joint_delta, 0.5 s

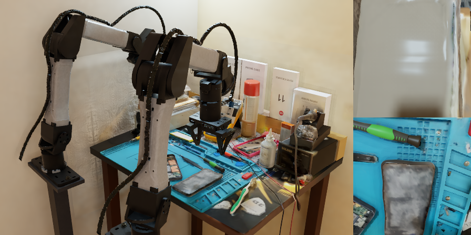R joints 20 100 82 -69 0 13, 310 -118 113, 4 2 -100, 12 -99 -1, 84. L joints 7 101 81 -35 -1 5, 459 288 154, 58 9 -81, 5 -100 -7, 92. Camera -397 -781 592, 61 70 -38, 75 -66 0

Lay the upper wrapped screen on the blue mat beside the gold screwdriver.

R505442489504511479499 L502507485520496510501
